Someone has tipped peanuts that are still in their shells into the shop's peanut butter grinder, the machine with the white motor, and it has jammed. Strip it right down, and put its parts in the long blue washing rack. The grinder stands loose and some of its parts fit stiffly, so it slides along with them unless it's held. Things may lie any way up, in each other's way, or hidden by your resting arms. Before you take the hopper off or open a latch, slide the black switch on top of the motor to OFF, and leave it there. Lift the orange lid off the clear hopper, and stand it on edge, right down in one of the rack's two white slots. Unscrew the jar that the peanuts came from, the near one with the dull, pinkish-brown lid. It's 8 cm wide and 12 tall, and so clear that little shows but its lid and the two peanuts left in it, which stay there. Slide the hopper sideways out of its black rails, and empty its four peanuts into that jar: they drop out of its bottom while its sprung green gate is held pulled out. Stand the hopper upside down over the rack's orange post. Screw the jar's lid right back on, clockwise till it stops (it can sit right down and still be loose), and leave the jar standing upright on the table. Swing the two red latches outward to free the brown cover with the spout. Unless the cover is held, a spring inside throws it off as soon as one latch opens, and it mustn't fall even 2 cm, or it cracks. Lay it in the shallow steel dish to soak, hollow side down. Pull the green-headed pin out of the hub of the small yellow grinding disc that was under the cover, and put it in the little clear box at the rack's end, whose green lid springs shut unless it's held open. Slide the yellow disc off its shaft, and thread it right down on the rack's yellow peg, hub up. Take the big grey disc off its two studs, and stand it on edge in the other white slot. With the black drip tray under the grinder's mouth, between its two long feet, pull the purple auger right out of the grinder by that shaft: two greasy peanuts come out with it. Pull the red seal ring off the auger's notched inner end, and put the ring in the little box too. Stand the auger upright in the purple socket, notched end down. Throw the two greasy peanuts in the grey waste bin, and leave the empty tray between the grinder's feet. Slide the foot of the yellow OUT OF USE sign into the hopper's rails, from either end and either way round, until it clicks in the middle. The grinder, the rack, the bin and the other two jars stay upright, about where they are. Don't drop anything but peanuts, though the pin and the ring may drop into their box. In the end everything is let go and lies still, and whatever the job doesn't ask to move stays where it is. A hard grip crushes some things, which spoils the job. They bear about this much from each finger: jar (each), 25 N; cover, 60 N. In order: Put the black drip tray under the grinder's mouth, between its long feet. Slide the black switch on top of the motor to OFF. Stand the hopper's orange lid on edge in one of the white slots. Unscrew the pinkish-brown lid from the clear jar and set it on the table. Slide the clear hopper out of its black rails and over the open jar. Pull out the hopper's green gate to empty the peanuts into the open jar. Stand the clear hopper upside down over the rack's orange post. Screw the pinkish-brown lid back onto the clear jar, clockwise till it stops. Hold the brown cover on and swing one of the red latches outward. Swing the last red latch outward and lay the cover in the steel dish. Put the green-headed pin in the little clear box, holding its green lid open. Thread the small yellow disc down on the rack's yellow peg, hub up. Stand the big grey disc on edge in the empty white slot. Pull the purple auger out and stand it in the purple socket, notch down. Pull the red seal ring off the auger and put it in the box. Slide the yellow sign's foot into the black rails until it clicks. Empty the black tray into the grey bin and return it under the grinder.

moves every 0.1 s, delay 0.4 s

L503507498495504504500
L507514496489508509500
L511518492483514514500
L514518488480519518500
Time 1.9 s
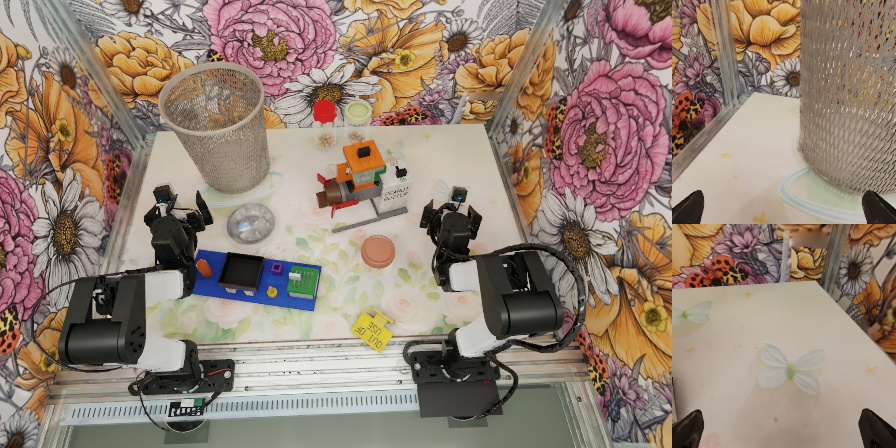C559 R576713387524529593597497476096 L403697384473517595596498528096

L516516483478525521500
L519517481476529523500
L522515479475533523500
L523513477476535522500
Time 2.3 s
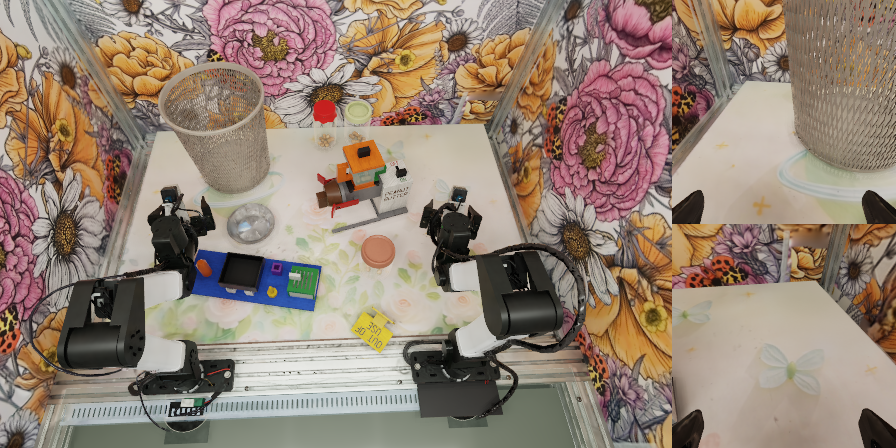C559 R576713387524529593597497476096 L406702382480527594598510518096

L524513473477537520500
L524514470477539518500
L525513467477540515500
L526510465478541513500
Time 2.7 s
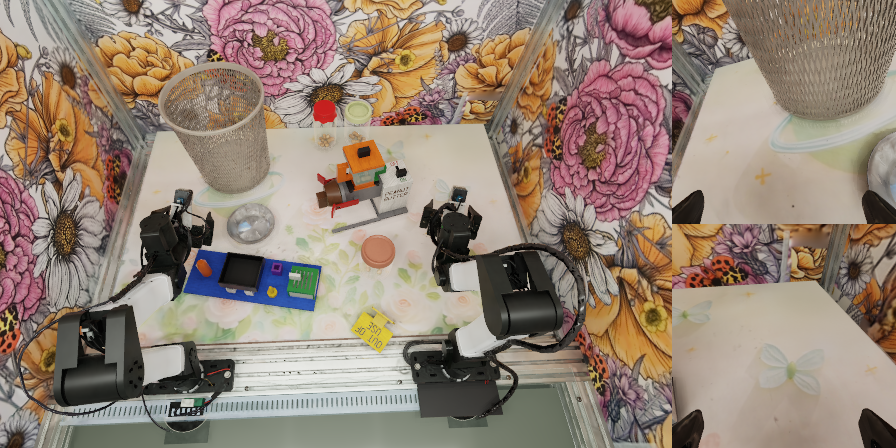C559 R576713387524529593597497476096 L410704378495542590595529491096

L527508462480542509500
L528509459479543506500
L527510457479543503500
L528507456479543500500
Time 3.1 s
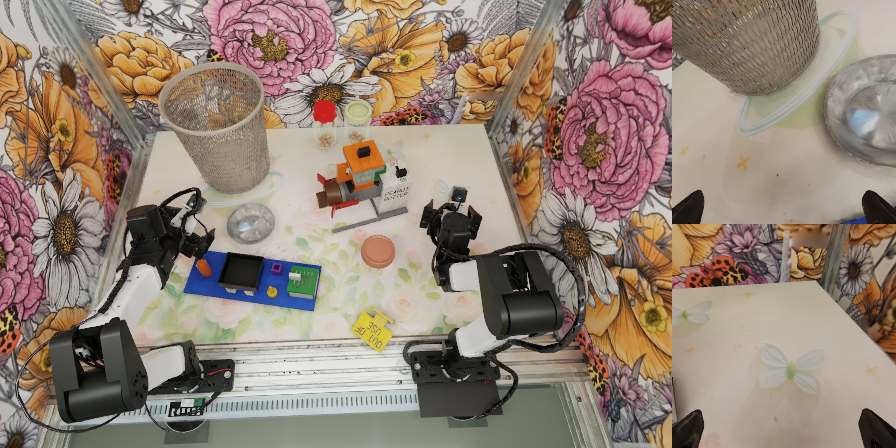C559 R576713387524529593597497476096 L415706371518563575577538449096

L527504455481543496500
L527502455481542493500
L526502457483539491500
L526500459484537489500
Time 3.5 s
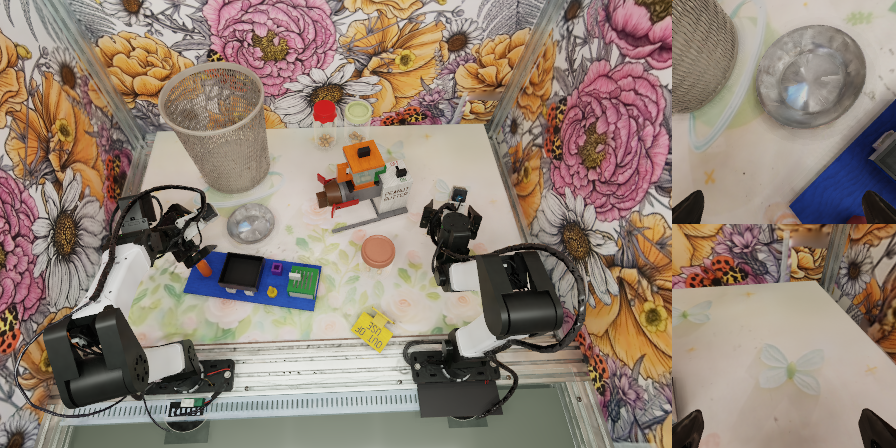C559 R576713387524529593597497476096 L420707364535576554553532421096

L524500463486532489500
L521499467487528488500
L520500472489522489500
L518501476490518489500
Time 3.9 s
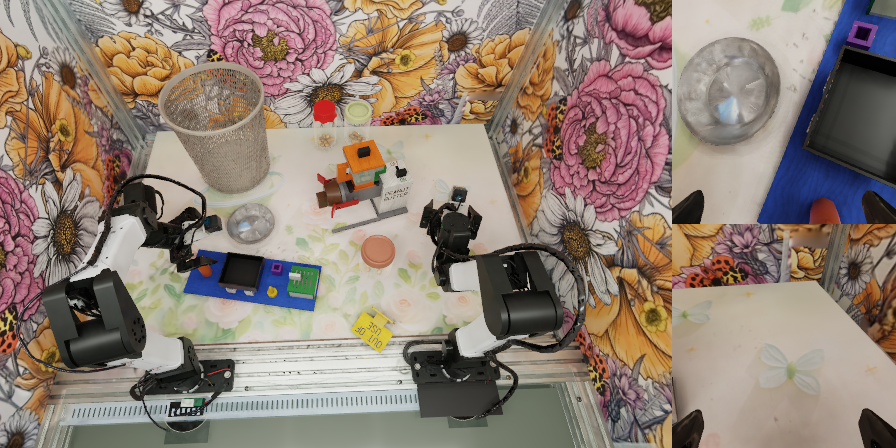C559 R576713387524529593597497476096 L425710357552582524519517403096

L516501480492513491500
L514500484492509492500
L511496488494505493500
L510493489494502494500
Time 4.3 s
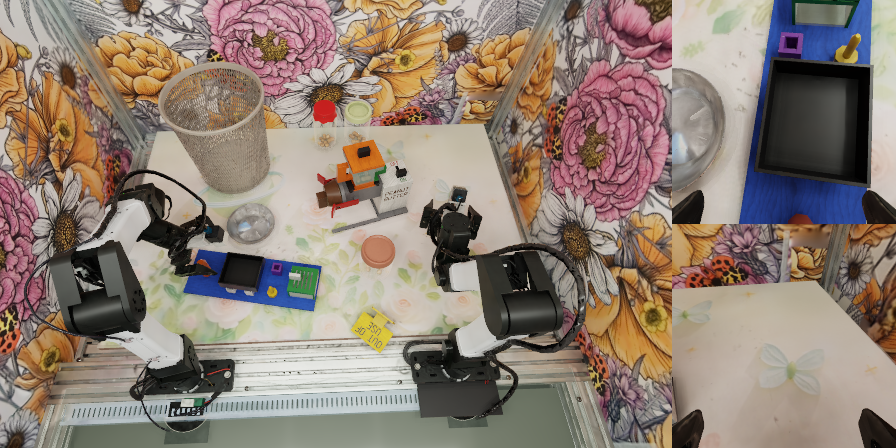C559 R576713387524529593597497476096 L429713351560580502494506400096

L509491490494501494500
L508491490494501495500
L508491490494501495500
L508491490494501495500
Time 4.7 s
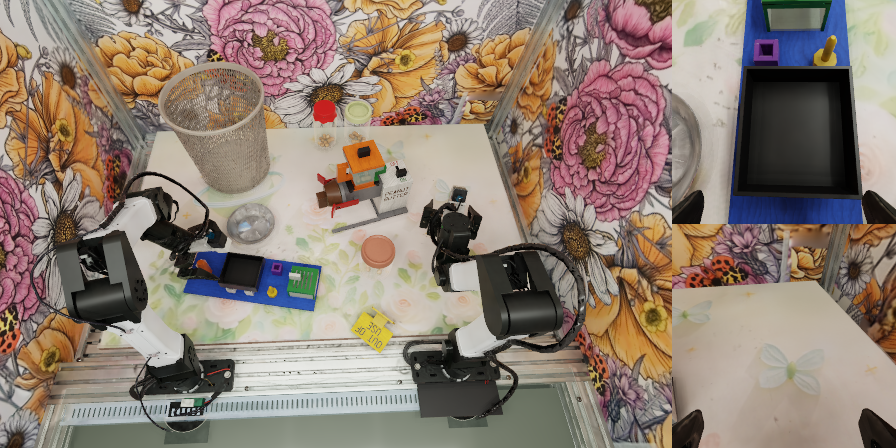C559 R576713387524529593597497476096 L431715349562578494486504401096

L507493491495500495500
L505495492495500496500
L503497494496500498500
L501499496
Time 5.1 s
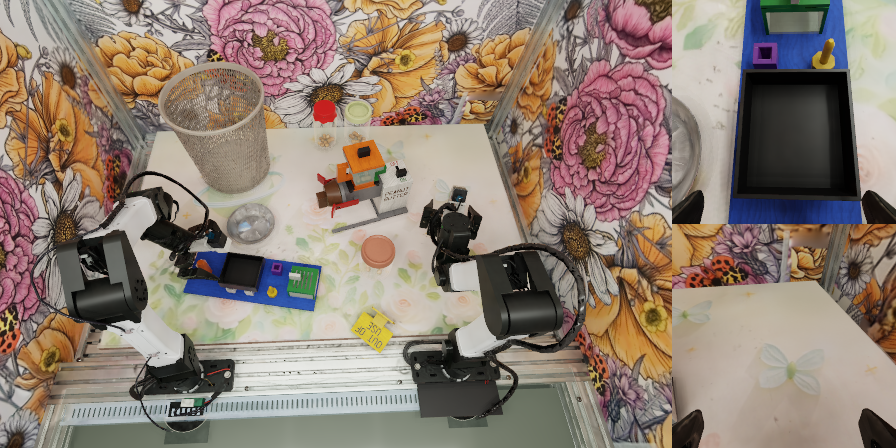C559 R576713387524529593597497476096 L431715349563577493485504401096

hold
hold
hold
hold
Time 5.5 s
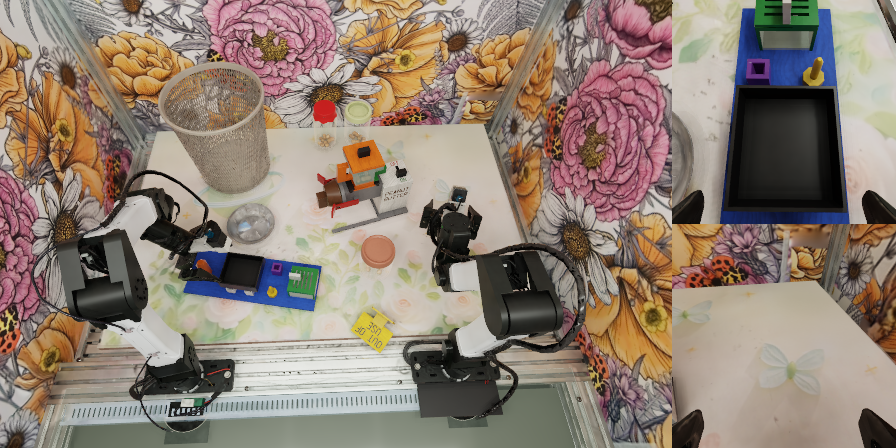C559 R576713387524529593597497476096 L433713347566574490485500401096

L502508504502499501500
L504515506504499501500
L505522505504499501500
L505526503
L504525501500498500500
L504523499499498500500
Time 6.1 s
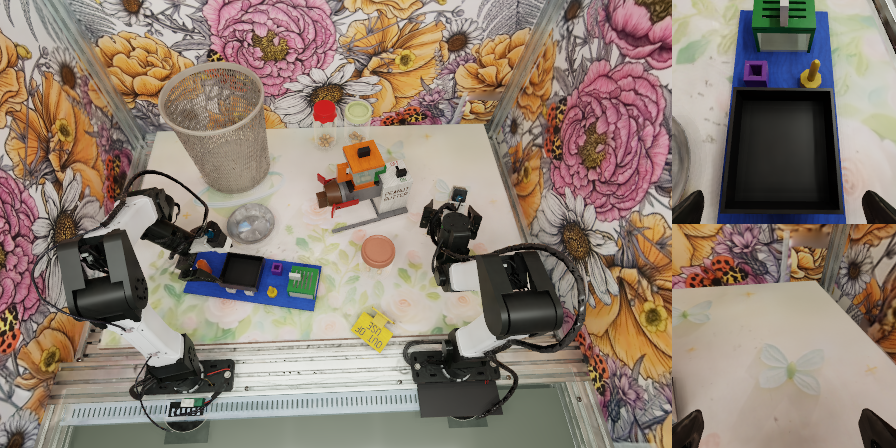C559 R576713387524529593597497476096 L433714347566574490485500401096

L503516500
L502510500
L500506502
L500505501
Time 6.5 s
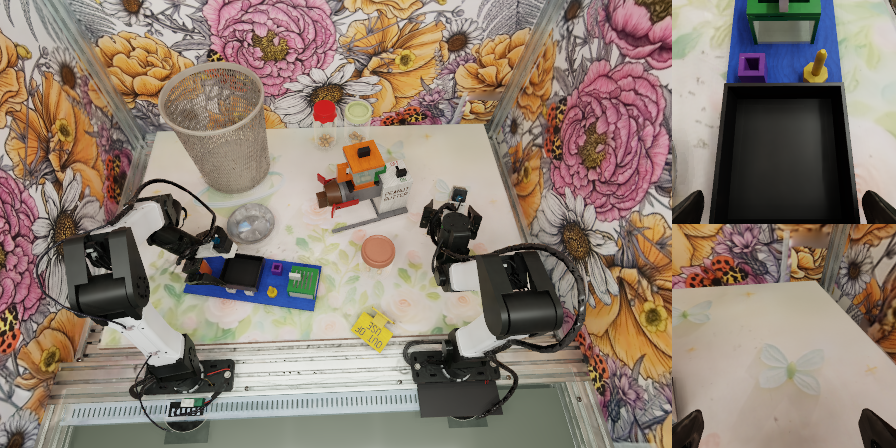C559 R576713387524529593597497476096 L435720347566574490484500401096

L500505500
L500505500
L500504500
L500502500
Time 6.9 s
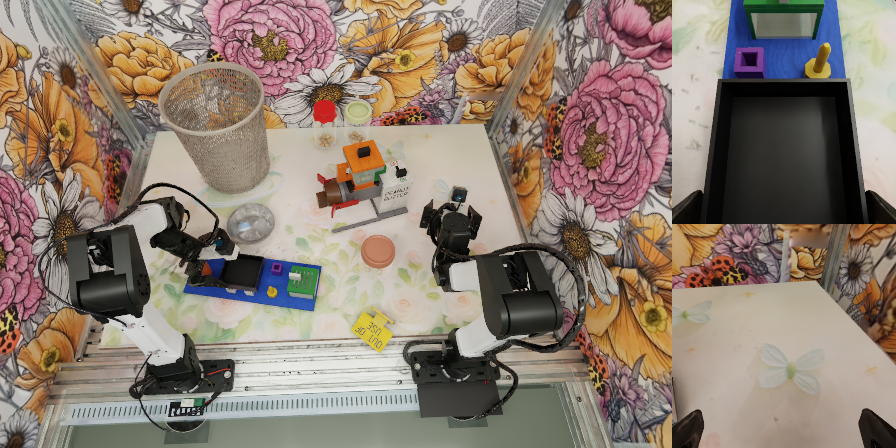C559 R576713387524529593597497476096 L436722347566574490484501401096

hold
hold
hold
hold
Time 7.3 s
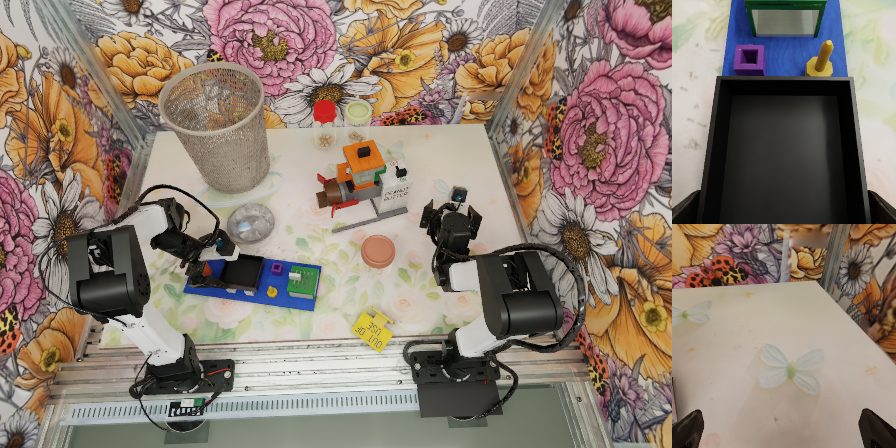C559 R576713387524529593597497476096 L436722347566575490485501401096

L500500499500501500492
L500500499500501500492
L500500499500500500484
L500500500500500500484
L500500500500501500485
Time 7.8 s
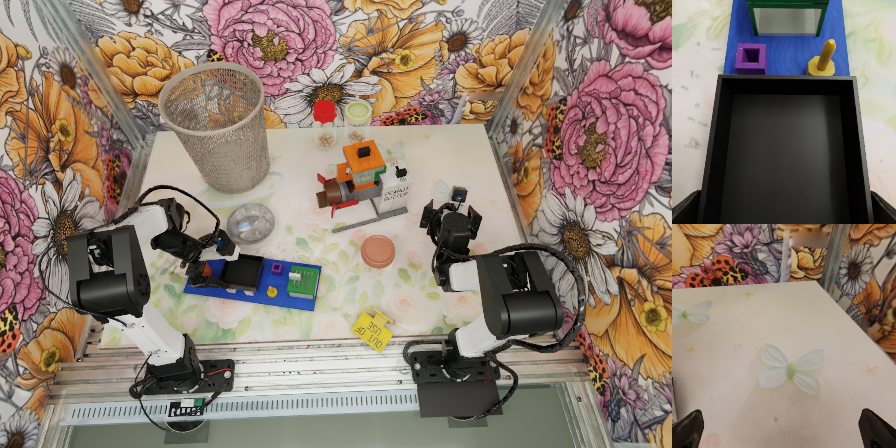C559 R576713387524529593597497476096 L436723347566575491486501401094

L500500499500501500492
L500500500500500500492
L500491496497500500492
L501481493495499499490
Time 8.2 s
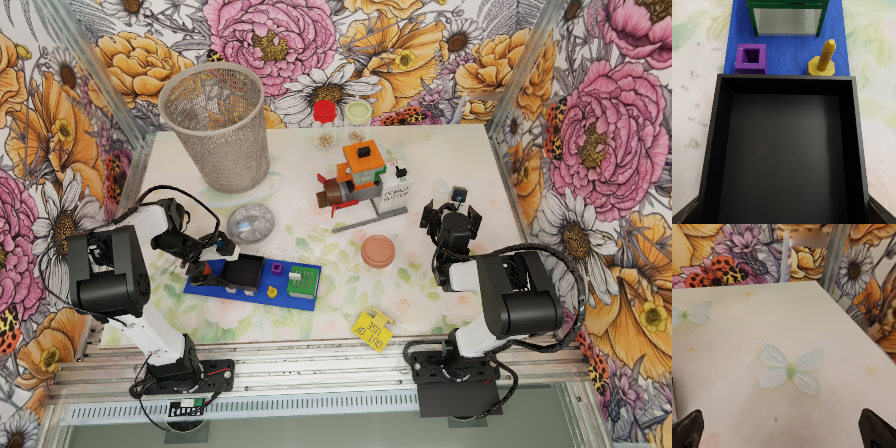C559 R576713387524529593597497476096 L436723347566575491486501401086

L502468501495496500490
L503456513497492500490
L516454538501484500490
L530457555503478499490
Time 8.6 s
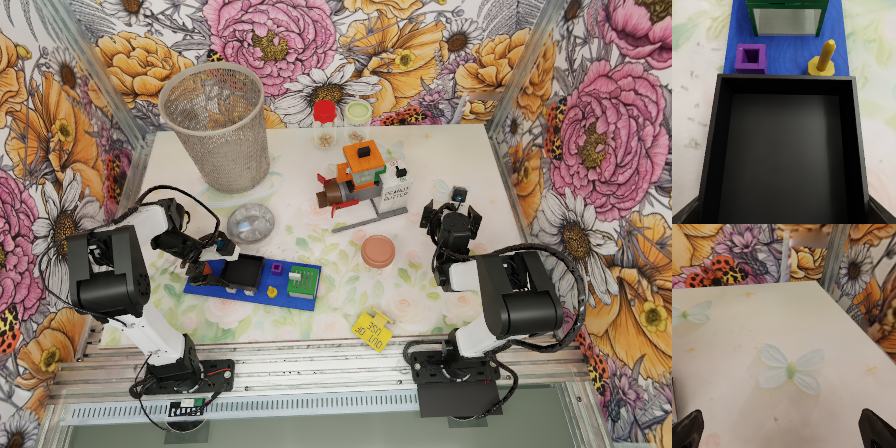C559 R576713387524529593597497476096 L436722346566574489486499401086

L545471565503475498490
L551482573505473497490
L553494574506473497490
L553504574506474496490
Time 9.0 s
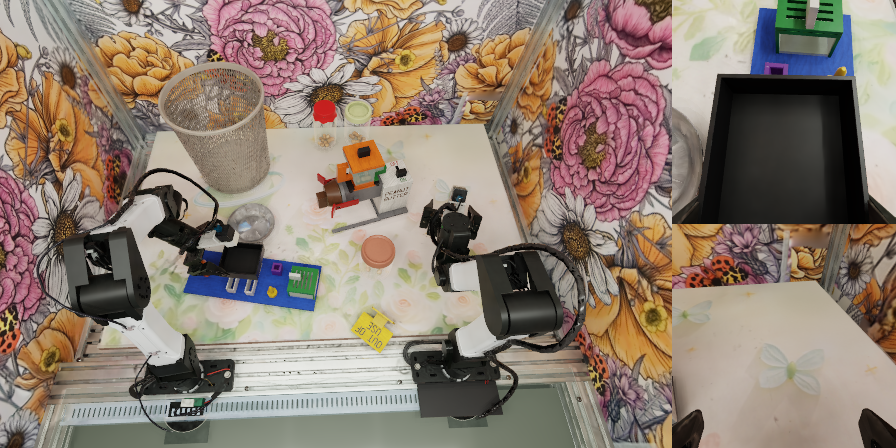C559 R576713387524529593597497476096 L439712354566575494495497400086

L547512567507477497490
L541515561508481498490
L532516551509485499490
L526517542508489499490
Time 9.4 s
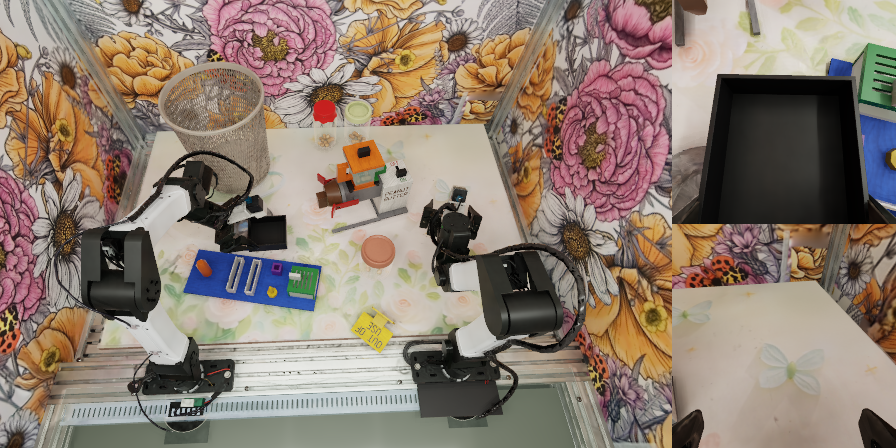C559 R576713387524529593597497476096 L454712368566575506512497401086

L522511535508492500490
L521506529508495500490
L519500525508497500490
L518495524509498499490
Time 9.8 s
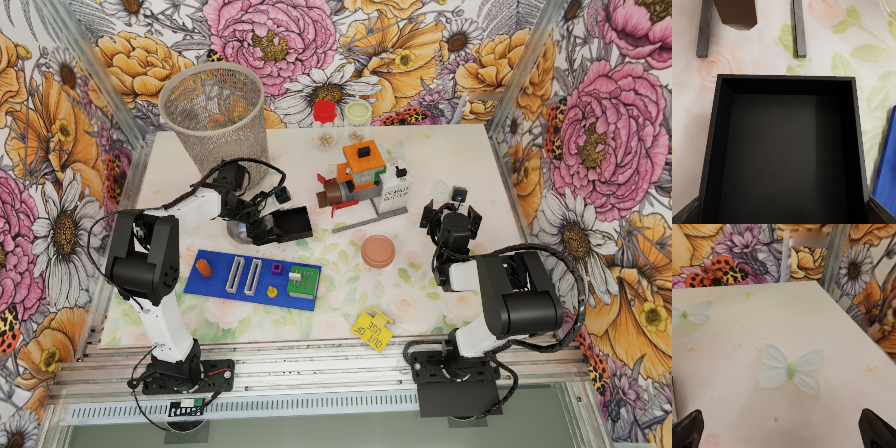C559 R576713387524529593597497476096 L467723379565575513526494404086

L512491524509498499490
L507489522509498499490
L504488522509497499490
L504488521509498499490
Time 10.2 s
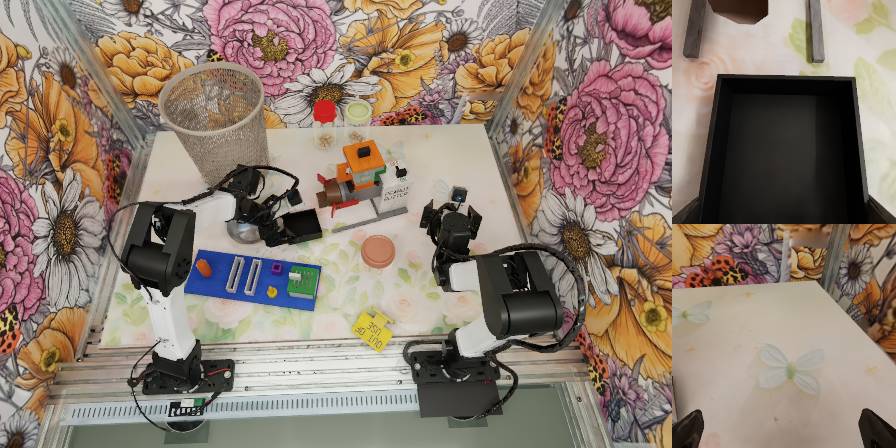C559 R576713387524529593597497476096 L473729381564576512528492404086

L504488520509498499490
L503488520509498499490
L503490517508498499490
L502493512506499500490
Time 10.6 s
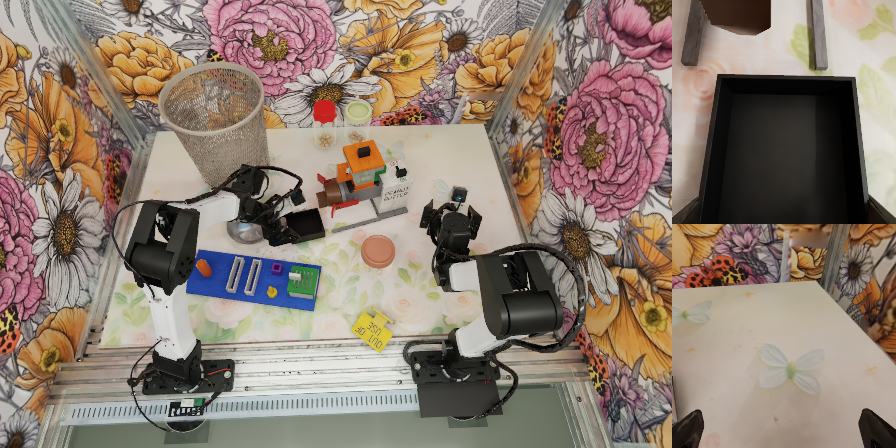C559 R576713387524529593597497476096 L473729381564576513528493404086

L501496506503499500490
L501497503
hold
hold
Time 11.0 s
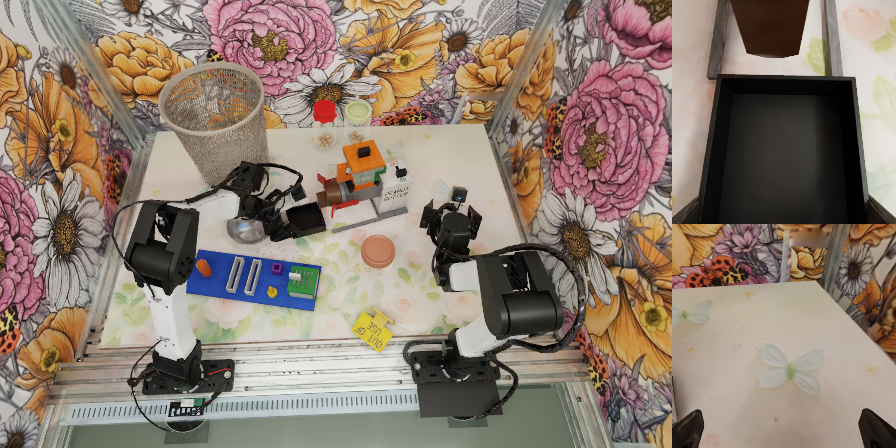C559 R576713387524529593597497476096 L474727385564575518529498404086

hold
hold
hold
L505502502501499499490
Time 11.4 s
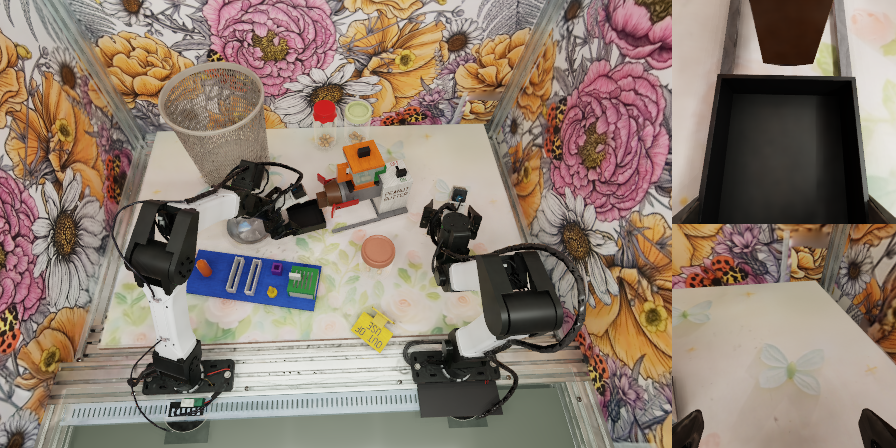C559 R576713387524529593597497476096 L474726387564575520530500405086

L511504504502498499490
L511510503
L507516500500500500490
L501518498
L497516497497499501490
L497512496
L497509496
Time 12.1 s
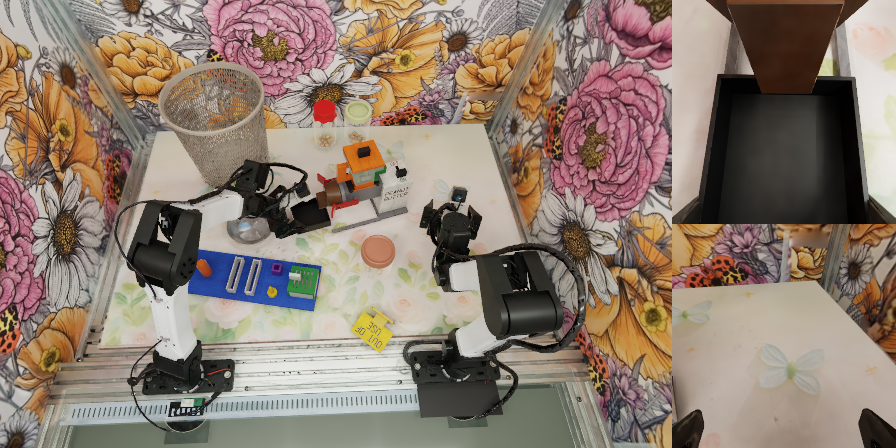C559 R576713387524529593597497476096 L478726388565573522530502405086

L497510496
L496510496
L497510496
L497508496
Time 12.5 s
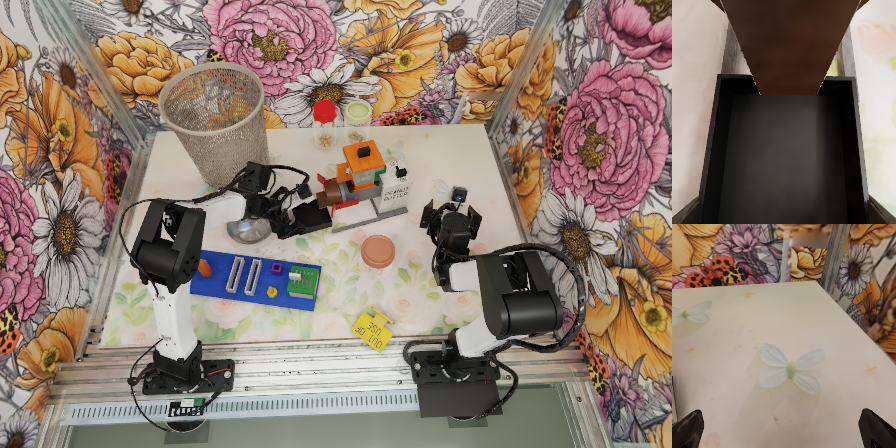C559 R576713387524529593597497476096 L478728388565573522531502405086

L497505498
hold
hold
hold
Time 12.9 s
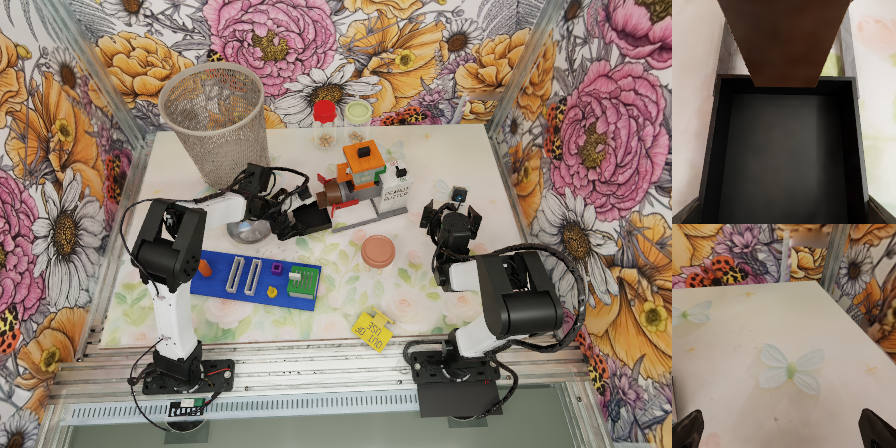C559 R576713387524529593597497476096 L478729387564574522531501405086

L500499500500501500514
L500500500500501500510
L501499500500501500508
hold
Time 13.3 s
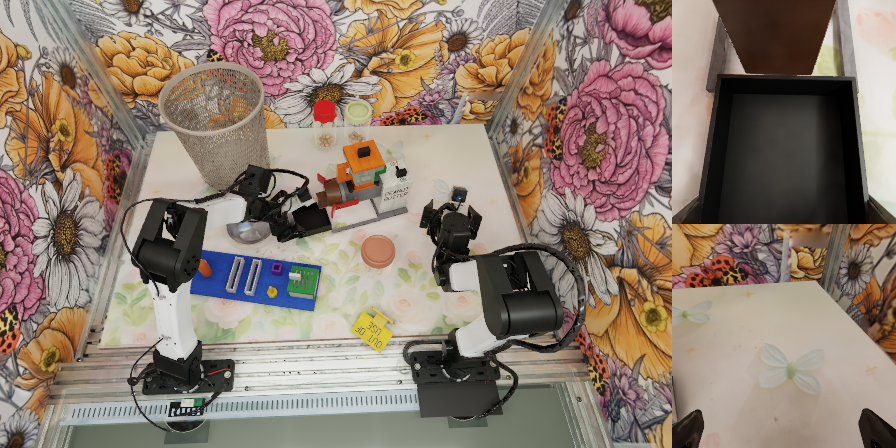C559 R576713387524529593597497476096 L478730387564574521531500405086

hold
hold
L491501496499501502500
L482503493498501503500
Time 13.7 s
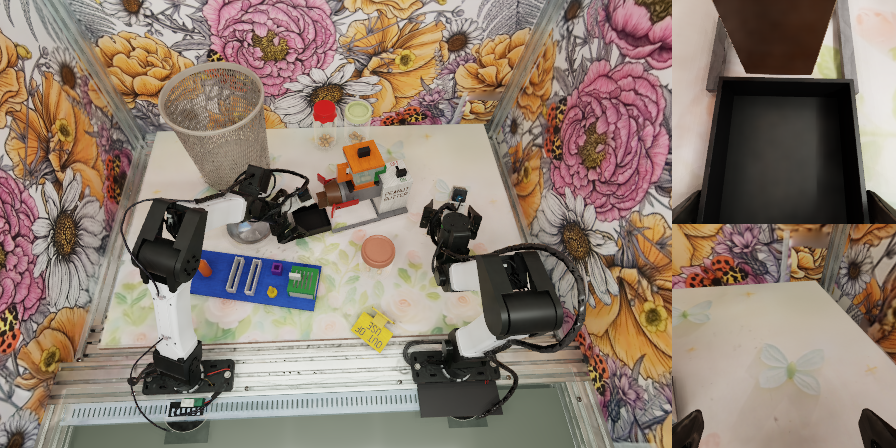C559 R576713387524529593597497476096 L478730387564574521531500405095

L474505490496501509500
L469505488494501515500
L475501490495501515500
L482494496498501513500
L489492500500500508492
L493492501501500504492
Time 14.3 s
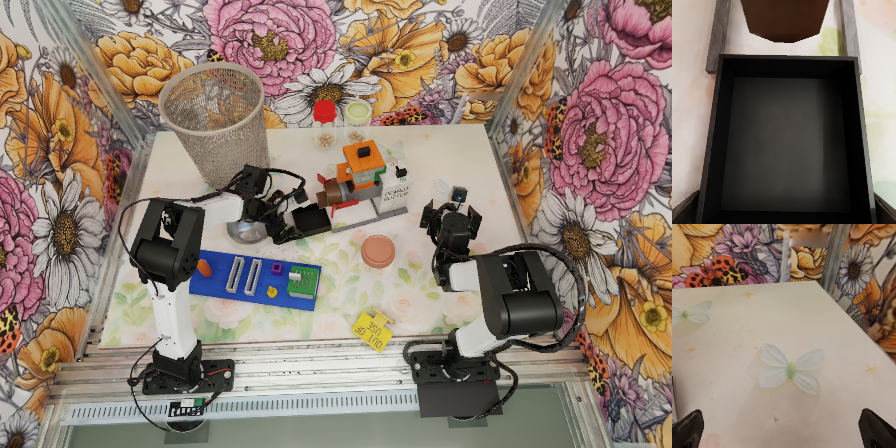C559 R576713387524529593597497476096 L473732386561577519530499405095

L495492501501500502484
L497492501502500502484
L510487508505500494484
L524483514508500486484
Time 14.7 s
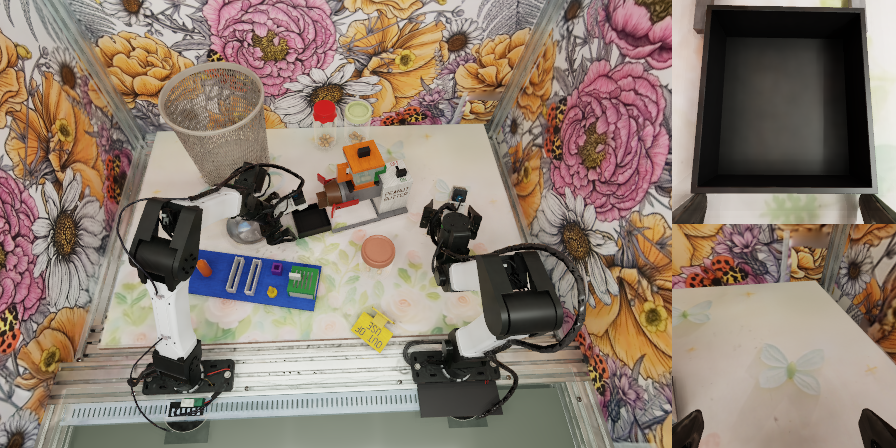C559 R576713387524529593597497476096 L470733384553583515529498404090

L533480516511500478484
L536482515511501472484
L536487509509501471489
L537487508508502472495
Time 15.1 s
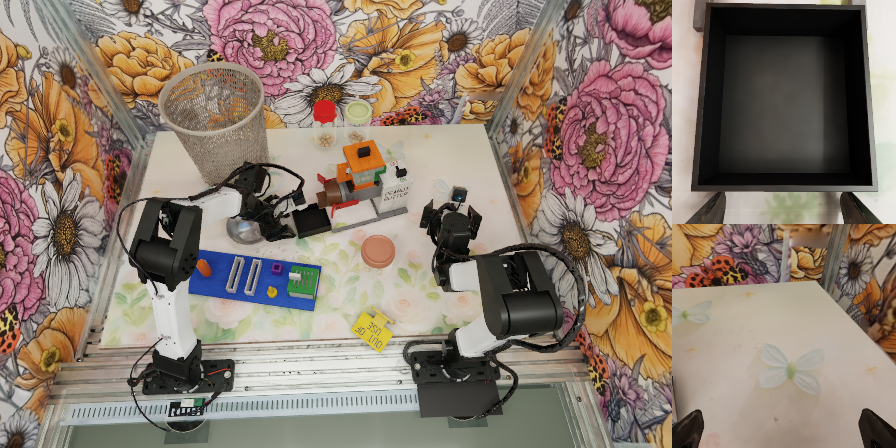C559 R576713387524529593597497476096 L470732385554583516529500404067

L536487507508502473500
L535486506508502473500
L529493502506502478500
L523500499503502483500
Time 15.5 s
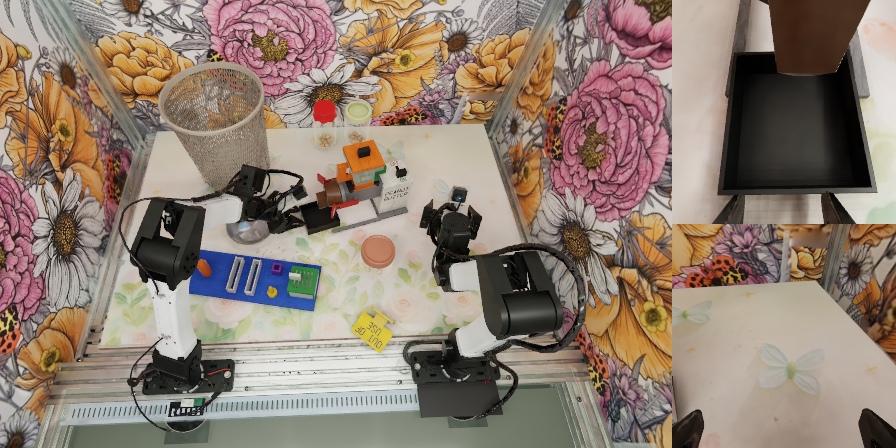C559 R576713387524529593597497476096 L477730390570567524530503405047

L515498498502502489500
L510495498501501493500
L506492497501501495500
L505494497501501497500
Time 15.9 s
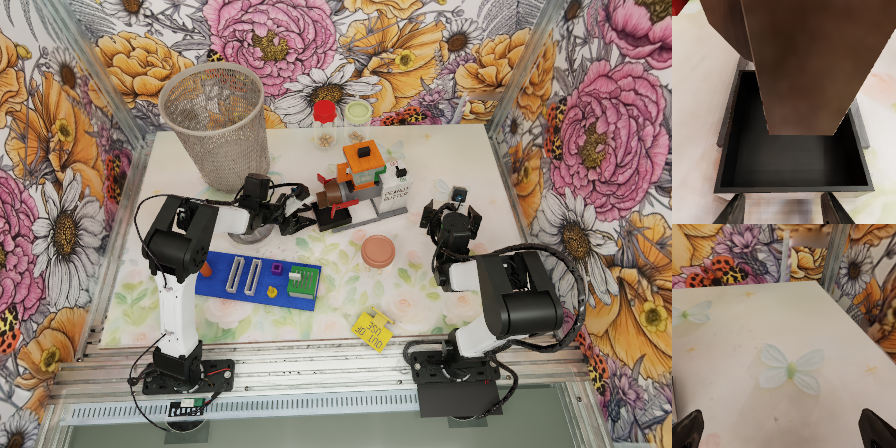C559 R576713387524529593597497476096 L485731391583549527530501405047

L504496496
L504497495
L503498496
L502498497
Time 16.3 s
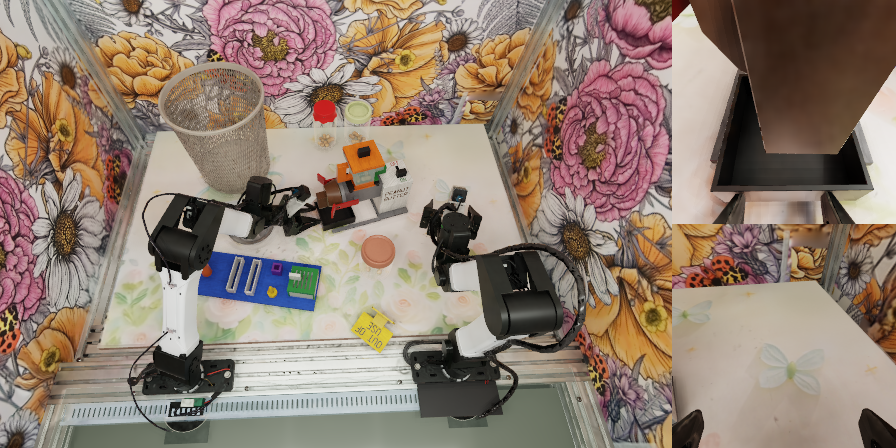C559 R576713387524529593597497476096 L488731392585544527530501405047

L501497499
L500498500
L500498500
L500498500
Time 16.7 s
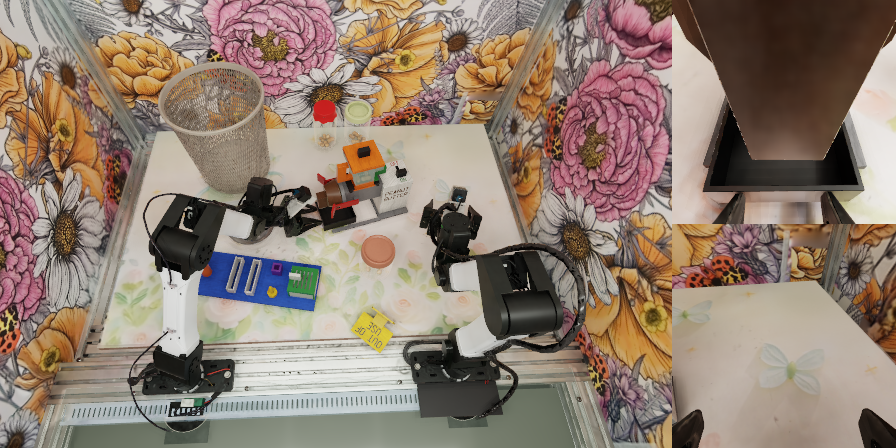C559 R576713387524529593597497476096 L488730391586543527530500404047

L500498500
L500498501
L500498501
L500498501
L500498501
L500498501
L492494498
L484491494499501501500
L476482491497500500500
L471474490496500500500
L471460492494498499495
L475449491492497498495
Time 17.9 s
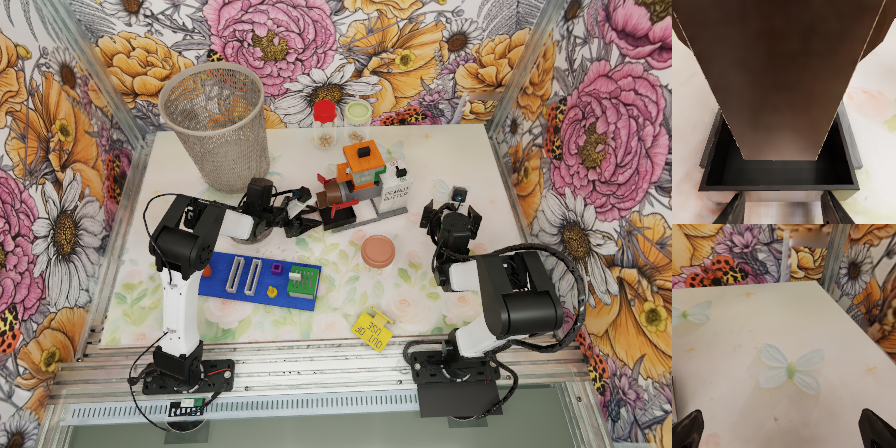C559 R576713387524529593597497476096 L488730389587543526529499404047

R493506500495496501460 L485438492492497496500
R486512499489492502460 L491431494492496495500
R476510500484486503460 L503427500493496494500
R468503503481482504460 L511424506495496493500
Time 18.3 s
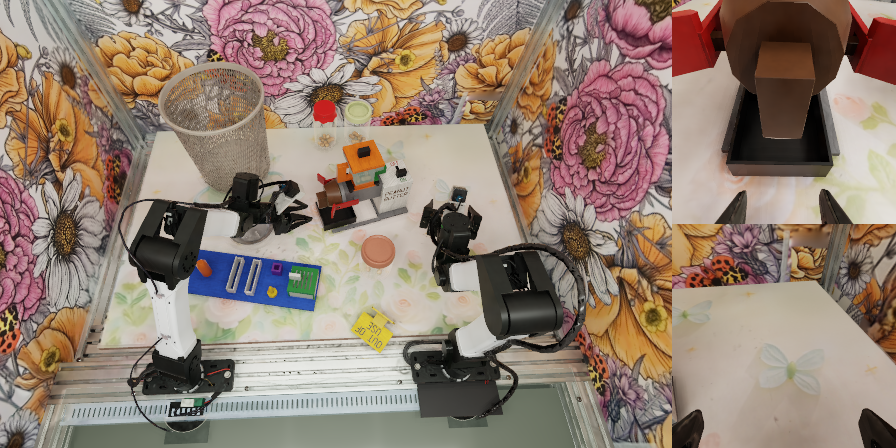C559 R576713387524529593597497476096 L481720388587542527531497405044

R459493505479477505460 L522426509498498493500
R454492503475474505473 L530430510500499493500
R453491499474473504490 L537441510502500494500
R454491496473473502500 L540450513504500494500
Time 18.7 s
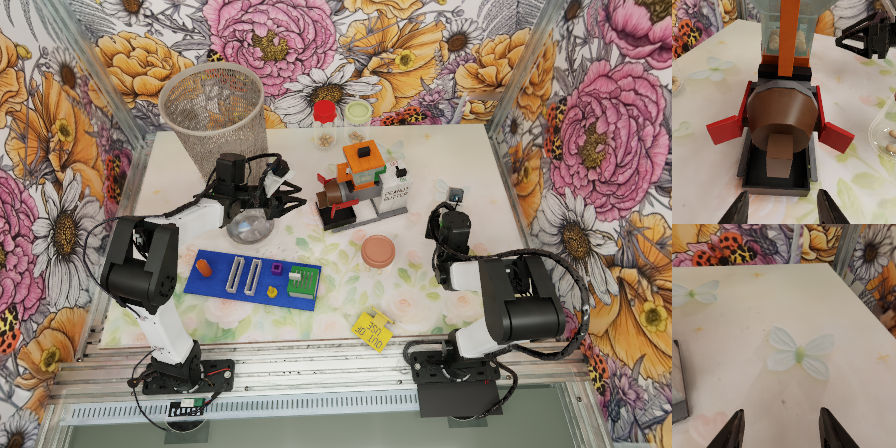C559 R573715386518538591598497482037 L480696388588537529533495406042

R458491497475476501500 L540468517504499496500
R462490499478478500500 L540486521502498498500
R469496504482483499500 L535504521
R475499508485487498500 L531511520499497502500
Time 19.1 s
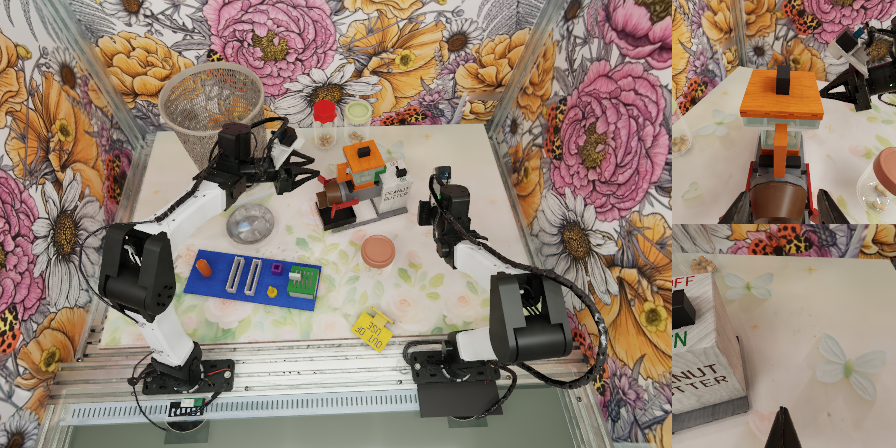C559 R560706390493555583600501508000 L492669390592525529530499405042

R482502510490492498500 L522510517499497502500
R488500513494496497500 L516507516500497501500
R493500507497497498500 L508506513499496501500
R496499504498498498500 L504507512499496501500
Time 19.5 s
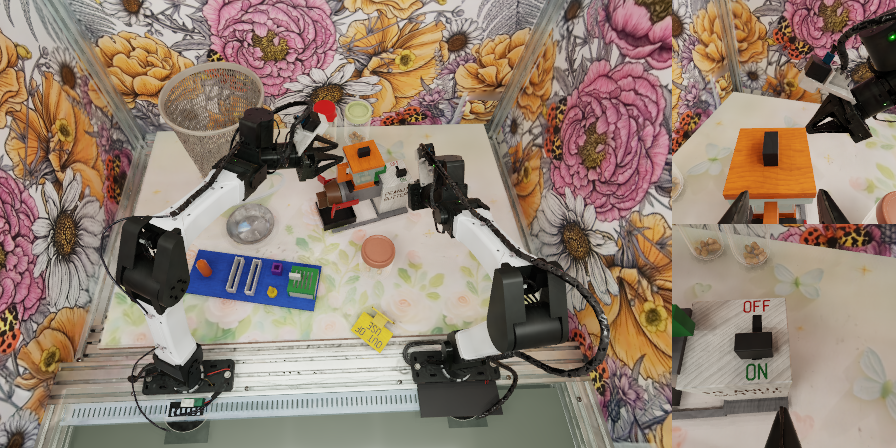C559 R551700394481565573597503523000 L504665393594523527527500404042

R498498501 L502506511499496501500
R498498502 L502506511500497501500
R498497502 L502506511500497501500
R498497502 L502505511
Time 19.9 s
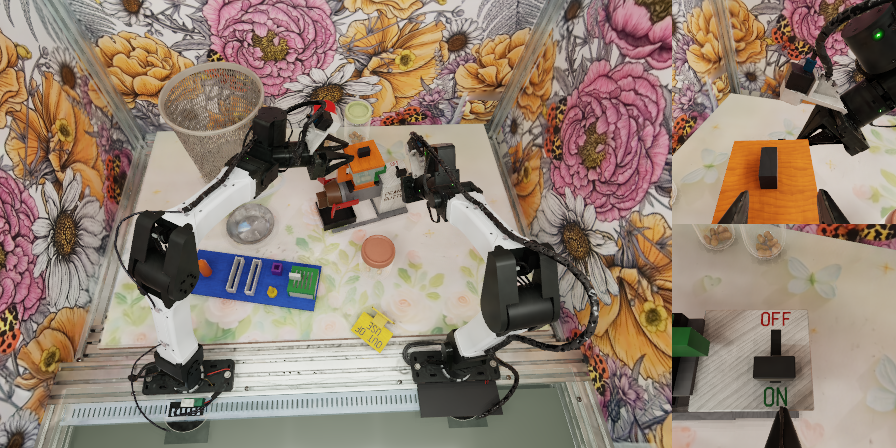C559 R548701397479570568596503527000 L508666394594523526527500404042

R498497502 L501505509
L500503505
L500501502
hold
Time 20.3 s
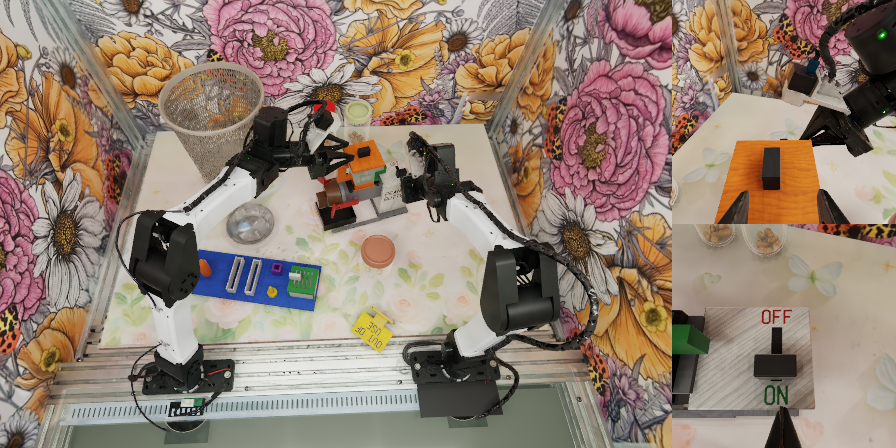C559 R547701397479570568596503528000 L509667395593523527528501404042

hold
hold
hold
R500502506 L506502503
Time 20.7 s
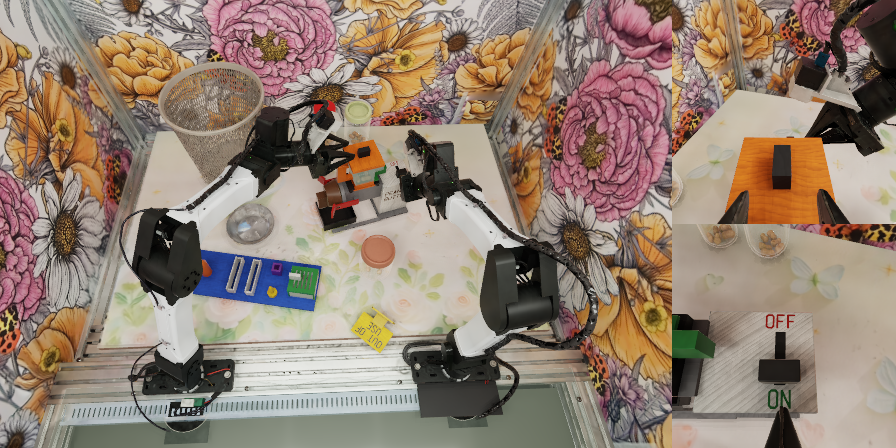C559 R547700397478571568596502529000 L509668397593524529530501405042

R499504511 L512505506500499500500
R498504515 L518509507
R497501517 L520512506
R496497518 L517510505
R495499518 L514506505500500499500
R495498517 L508501504
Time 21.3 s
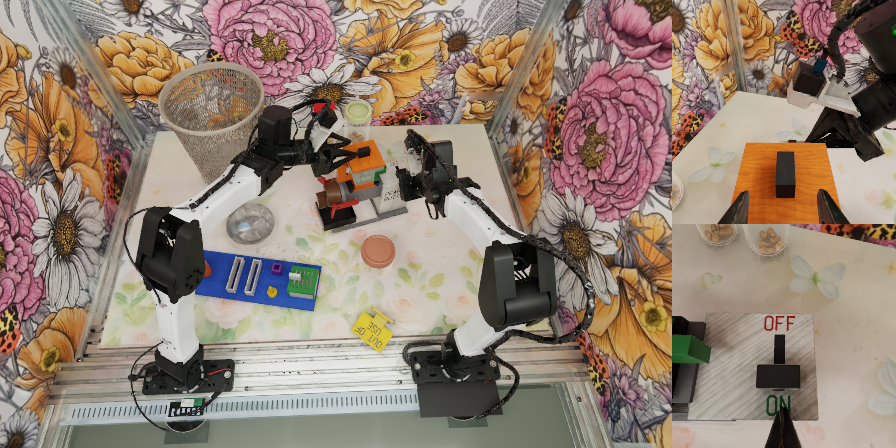C559 R547702399479572567596502529000 L511668398592524529530501405042

R496498516 L504500503
R497498510
R499498506
R499498503
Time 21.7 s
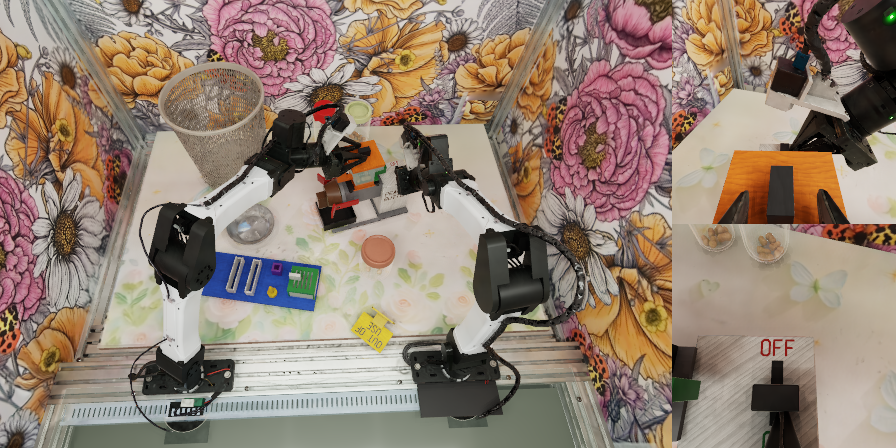C559 R545702404478572566596502529000 L517672399592525529530500405042

R499498503
R499498503
R499498503
R499498502
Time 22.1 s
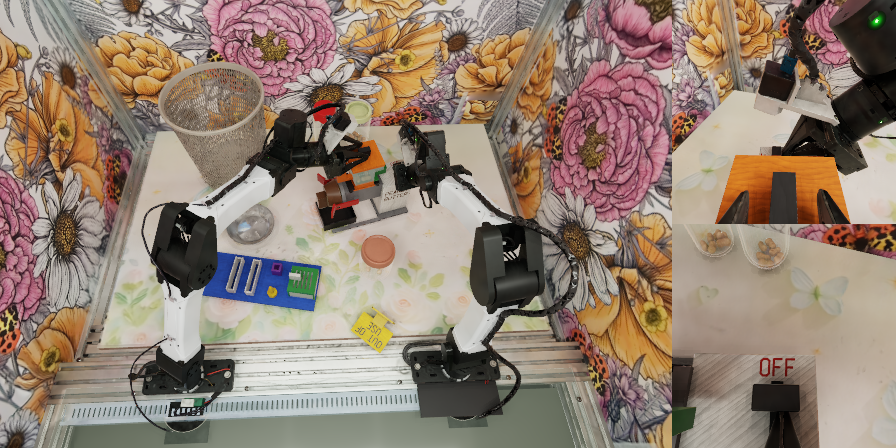C559 R544702406479571567596502529000 L517672400593524529530500405042

R500498502
R500498502
R500498502
R500498502
